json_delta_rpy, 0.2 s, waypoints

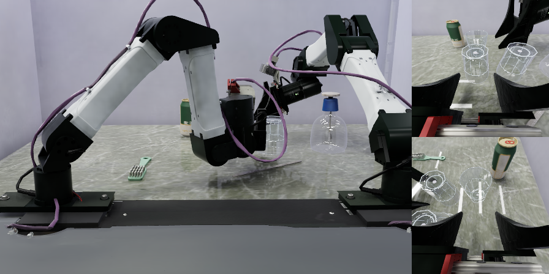R 504 -118 70, 0 94 -34, 100 0 1, 86. L 340 -37 53, 100 2 4, 2 -100 -1, 86. Camera -705 46 303, 97 -1 -23, -1 -100 0

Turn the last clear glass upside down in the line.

{"right": {"position": {"x": -5.5, "y": 6.8, "z": 9.3}, "rotation": {"roll": 3.5, "pitch": 0.5, "yaw": 1.4}, "grip": 1.00}, "left": {"position": {"x": -1.9, "y": 4.0, "z": 11.0}, "rotation": {"roll": -0.5, "pitch": -0.1, "yaw": 0.4}, "grip": 1.00}}
